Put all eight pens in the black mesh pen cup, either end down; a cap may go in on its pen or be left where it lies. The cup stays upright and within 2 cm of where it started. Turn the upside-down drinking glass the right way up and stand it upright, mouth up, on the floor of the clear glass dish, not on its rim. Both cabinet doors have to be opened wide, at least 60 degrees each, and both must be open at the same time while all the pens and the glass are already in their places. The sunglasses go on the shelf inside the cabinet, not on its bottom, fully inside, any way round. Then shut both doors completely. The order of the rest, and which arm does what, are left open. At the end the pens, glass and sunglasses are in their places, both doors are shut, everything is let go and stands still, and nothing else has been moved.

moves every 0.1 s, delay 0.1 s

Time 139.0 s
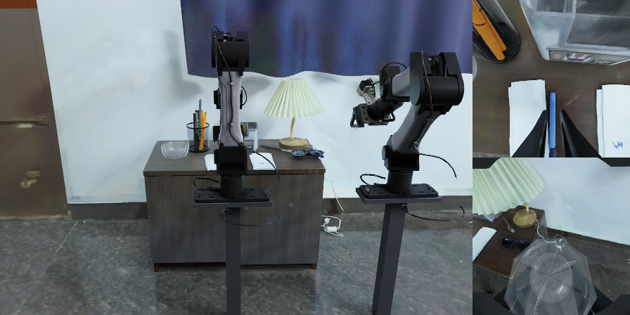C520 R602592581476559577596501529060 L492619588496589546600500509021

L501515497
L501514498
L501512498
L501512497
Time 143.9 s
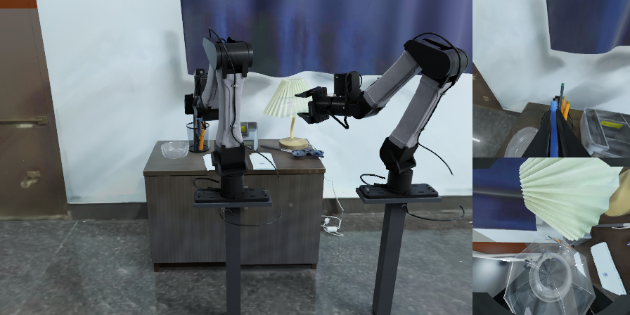C520 R550574582436513576515599496060 L464575606477507597597504523009

R497483506503506510490 L495462506516503506500
R498483506504505509490 L496466505514502505500
R499483506504505507490 L497468505513502505500
R497485505504504507490 L496468505513502505500
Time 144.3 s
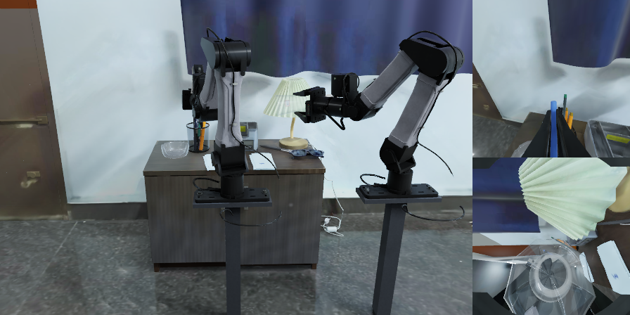C520 R548573582437509577508600495060 L462570607477499597597505523009

R496486504503504506490 L495469505513502505500
R496485504503504507490 L494470504513502504500
R498484505504504506490 L496472503512502504500
R499484505504503506490 L498474502510502504500
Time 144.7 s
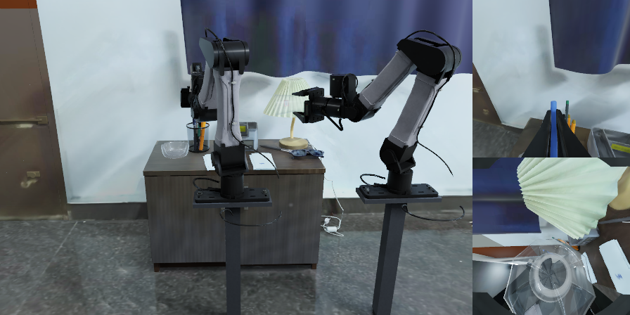C520 R547574582438508578506600494060 L461568609476493597597505524009

R499484505504503505490 L499476501509502504500
R499485505504503504490 L500477501508502504500
R499486505504503504490 L500478501508502503500
R499487504504503503490 L500479501507502503500
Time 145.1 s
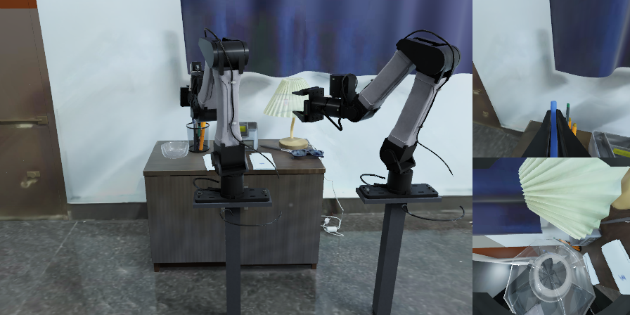C520 R547572583438507578504600495060 L461566609477491597597505524009

R500490502503502503490 L500482500506502503500
R500495501 L500489500504502502500
L500495499
hold
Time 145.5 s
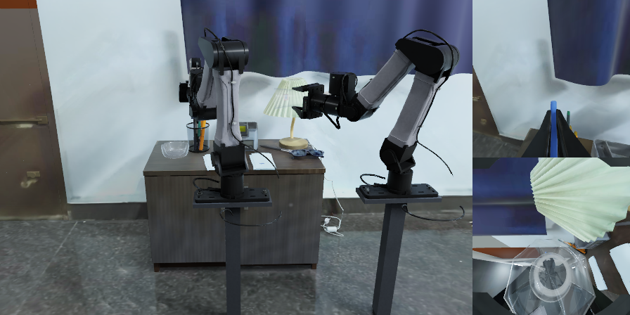C520 R547569584440502580501600498060 L460561609479485596597506523009

R499502500
L500502501
L499502501
L499502500
L500502500
L500502500
L499502500
L499502500
L500502500
L500502500
L500502500
L500502500
L500502500
L500502500
L499502500
L500502500
L499503504499501499500
L499503508498503498500
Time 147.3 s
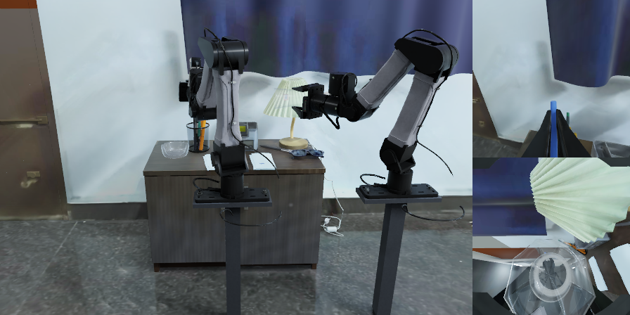C520 R547569584440502580501600498060 L461561609479484597597506522009

L498503516497506497500
L498503522496509496500
L498505526495511496500
L500508527494512495500
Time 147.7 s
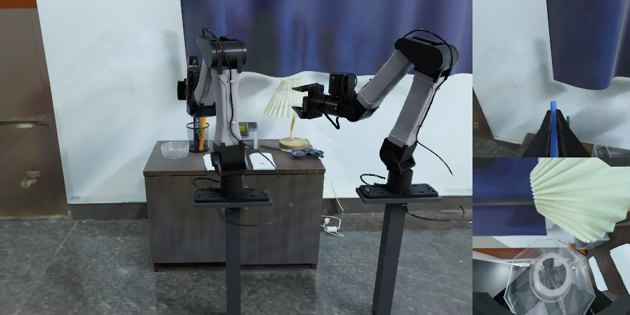C520 R547569584440502580501600498060 L459561614483486598598504518009

L501512528494511495500
L502515529495509496500
L501520523496506497500
L501523516498505498500
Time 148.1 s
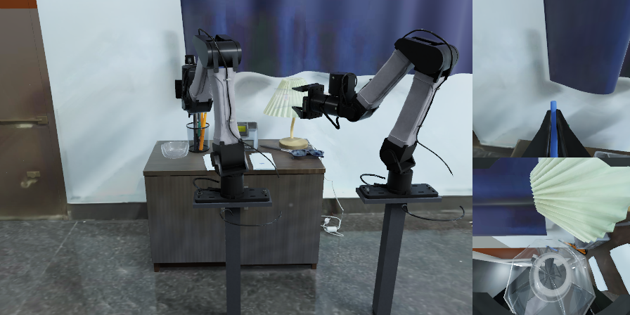C520 R547569584440502580501600498060 L458563623490491599600501510009

L501522507499503499500
L501518502501503501500
L501514499504503502500
L501516497505502502500
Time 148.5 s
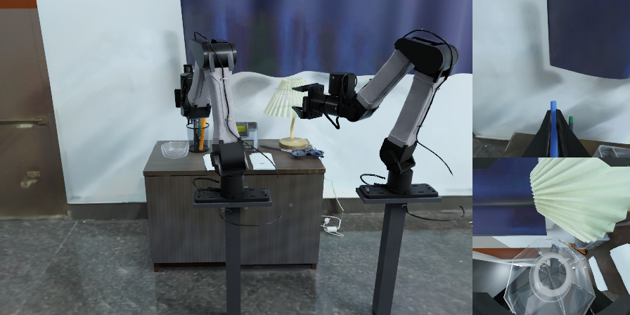C520 R547569584440502580501600498060 L458573626492497600600498508009

L500524496504502502500
L501529495503502502500
L502528494503502502500
L503525493504502502500
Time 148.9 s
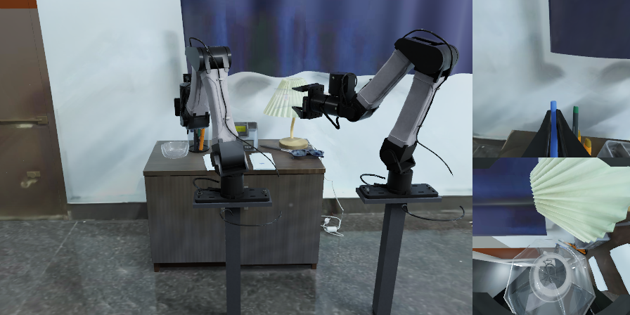C520 R547569584440502580501600498060 L457582627492496600600498508009

L504517492504502502500
L504511492504501502500
L503504492504501502514
L503502493503501502514
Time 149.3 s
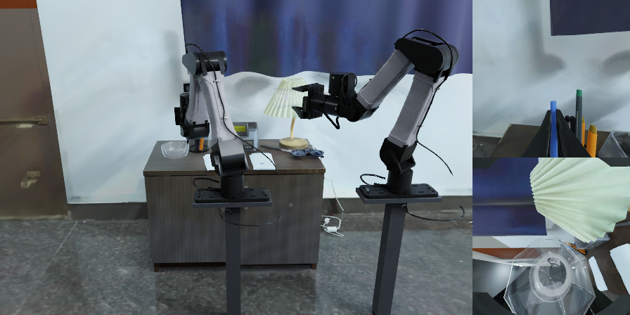C520 R547569584440502580501600498060 L457588627493495600600498507010

L503502494502501501509
L503504494
L503503492
L503502491
